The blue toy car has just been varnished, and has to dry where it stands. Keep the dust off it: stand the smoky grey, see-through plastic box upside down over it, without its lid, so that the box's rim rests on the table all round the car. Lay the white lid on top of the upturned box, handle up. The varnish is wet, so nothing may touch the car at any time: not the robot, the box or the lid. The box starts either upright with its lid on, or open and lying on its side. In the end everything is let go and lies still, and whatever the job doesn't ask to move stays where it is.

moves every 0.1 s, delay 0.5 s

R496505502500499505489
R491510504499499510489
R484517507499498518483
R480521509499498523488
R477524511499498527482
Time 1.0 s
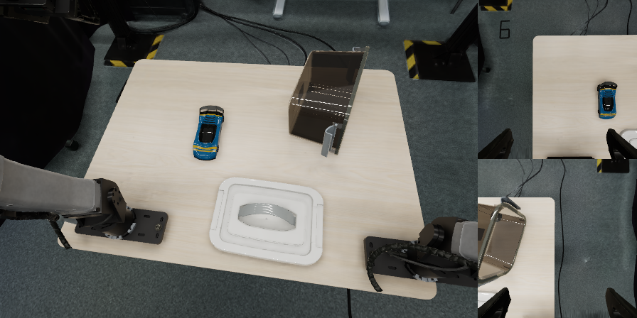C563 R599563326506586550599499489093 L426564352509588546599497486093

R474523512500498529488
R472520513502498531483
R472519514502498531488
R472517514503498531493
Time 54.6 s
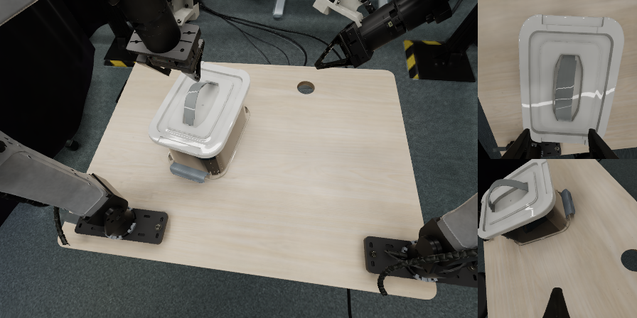C563 R536594347427568506545540580000 L471585338506598519596500471058

hold
hold
hold
hold
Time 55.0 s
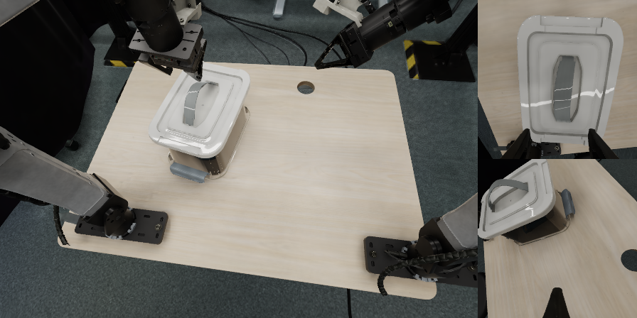C563 R536594347427568506545540580000 L472585338506598519596500471058

R500500500500500500540 L500500500500500500536
R500500500500500500540 L500500500500500500536
R500500500500500500540 L500500501500500500518
R500501500500500500540
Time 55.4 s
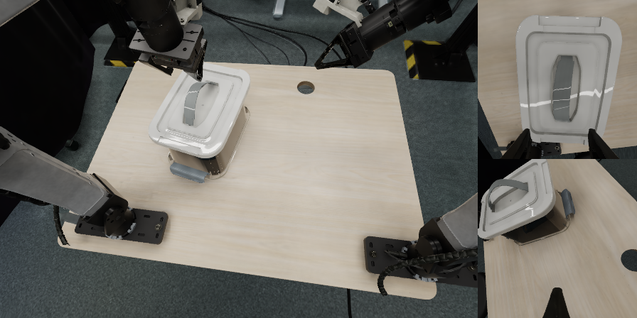C563 R536594347427568506545540580000 L472585338506598518595500470058

R500500500500500500540
R500501500500500500527
R500500500500500500511
hold
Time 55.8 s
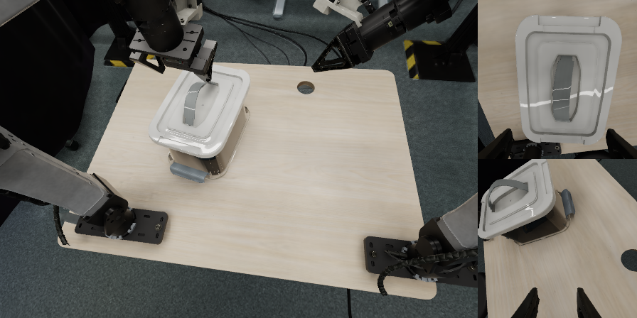C563 R536594347427568506545540580043 L472585338506598518595500470093

hold
hold
hold
hold
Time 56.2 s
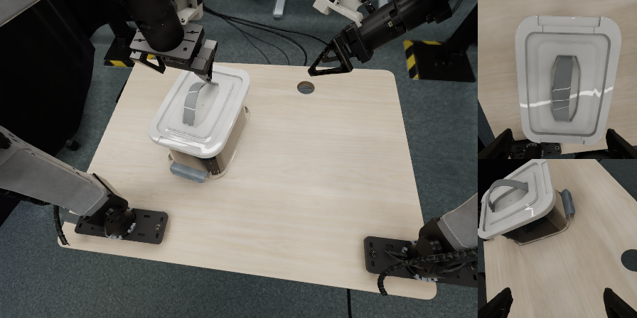C563 R536594347427568506545540580091 L472585338506598518595500470093

hold
hold
hold
hold
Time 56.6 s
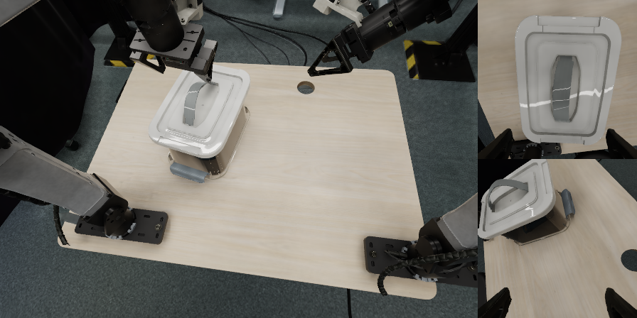C563 R536594347427568506545540580092 L472585338506598518595500470093

hold
hold
hold
hold
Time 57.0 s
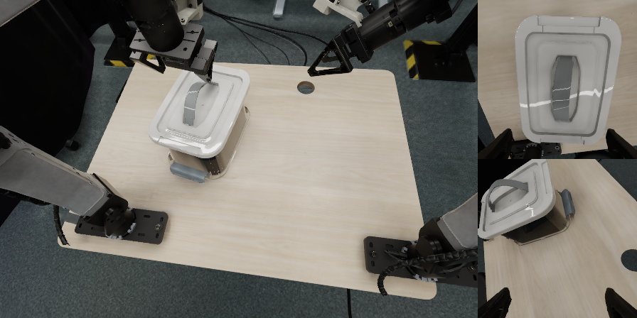C563 R536594347427568506545540580092 L472585338506598518595500470093

hold
hold
hold
hold
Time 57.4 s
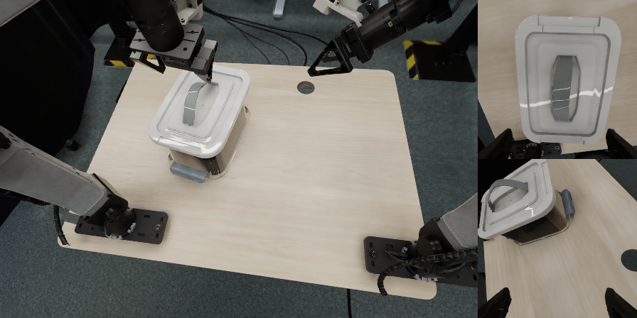C563 R536594347427568506545540580092 L472585338506598518595500470093

done
